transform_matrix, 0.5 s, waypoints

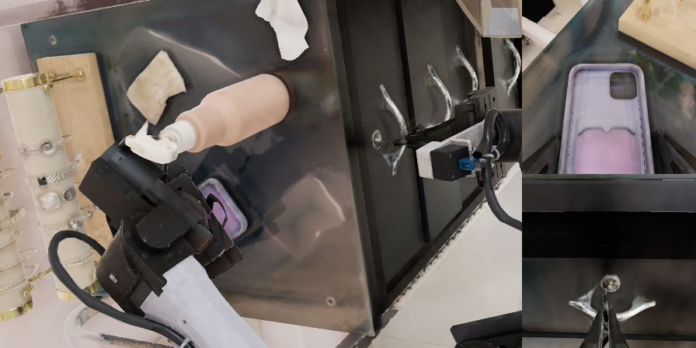R 326 223 780, 33 94 -2, 94 -33 -1, 4. L 349 491 899, -15 65 -74, 98 20 -2, 91. Camera 421 -149 1543, -6 62 -79, -45 -72 -53
right matrix: 0.017 0.945 0.327 0.326 0.014 -0.327 0.945 0.223 1.000 -0.011 -0.019 0.780; gripper: 0.004
left matrix: -0.131 0.980 -0.151 0.349 0.730 0.199 0.654 0.491 0.671 -0.025 -0.741 0.899; gripper: 0.091

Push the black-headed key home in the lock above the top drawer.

right matrix: 0.009 0.939 0.343 0.329 0.017 -0.343 0.939 0.224 1.000 -0.002 -0.019 0.781; gripper: 0.000
left matrix: -0.140 0.981 -0.134 0.345 0.734 0.193 0.651 0.489 0.665 -0.007 -0.747 0.899; gripper: 0.079
